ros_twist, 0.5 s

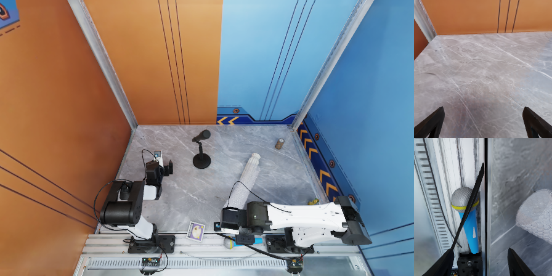R 32 -77 121, 6 4 -100, 100 -2 6, 65. L 388 315 85, 91 6 -40, 4 -100 -5, 92. Camera -133 58 909, 65 0 -76, 0 -100 0

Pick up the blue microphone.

right_twist: {linear: {x: -0.015, y: 0.006, z: -0.004}, angular: {x: -0.01, y: 0.02, z: 0.07}}
right_gripper: {position: 0.065}
left_twist: {linear: {x: 0.000, y: 0.000, z: 0.000}, angular: {x: 0.00, y: 0.00, z: 0.00}}
left_gripper: {position: 0.092}
